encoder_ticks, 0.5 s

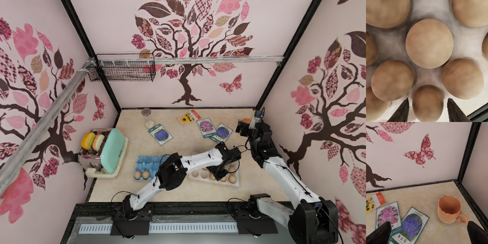R joints 5 61 41 5 14 6, 376 -310 268, 95 -14 -27, -16 -99 -4, 94. L joints -67 140 126 -76 1 -12, 176 -131 51, 0 1 -100, -82 -57 0, 50. Camera -131 43 888, 64 0 -77, -1 -100 -1
2106,2747,2514,2105,2203,2120,94,1281,3637,3476,1189,2055,1911,50

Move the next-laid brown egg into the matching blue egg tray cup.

2106,2747,2514,2105,2203,2120,94,1281,3637,3476,1184,2056,1911,44
